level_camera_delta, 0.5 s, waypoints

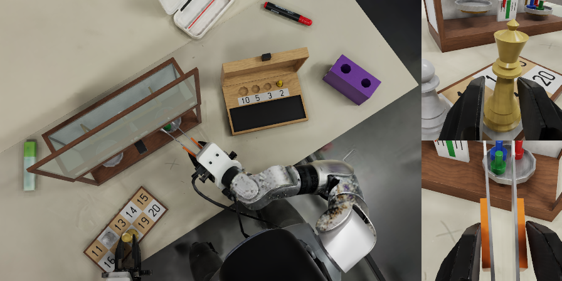R -30 883 136, -65 49 58, 65 -2 76, 29. L -180 909 -57, -4 8 100, 100 -3 4, 21. Camera 952, 0 98 18, 100 0 0

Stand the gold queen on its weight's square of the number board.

R500500500500500500498 L502501501500501501512
